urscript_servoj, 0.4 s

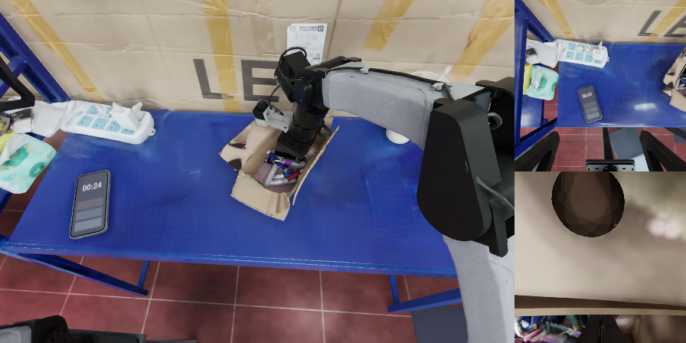R joints 30 136 111 -53 0 -32, 440 -51 23, 18 11 -98, 87 -48 10, 2. L joints 13 77 100 -83 8 11, 281 354 322, 49 -1 -87, 0 -100 1, 92. Camera 49 -2 548, 52 5 -85, 6 -100 -3
servoj([0.5263, 2.3686, 1.9437, -0.9186, 0.0052, -0.5587]) # right
rq_move(250) # right
servoj([0.2236, 1.3406, 1.7407, -1.4546, 0.1317, 0.1877]) # left
rq_move(0) # left

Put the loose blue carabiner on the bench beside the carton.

servoj([0.5055, 2.3644, 1.9593, -0.9283, -0.0449, -0.5602]) # right
rq_move(253) # right
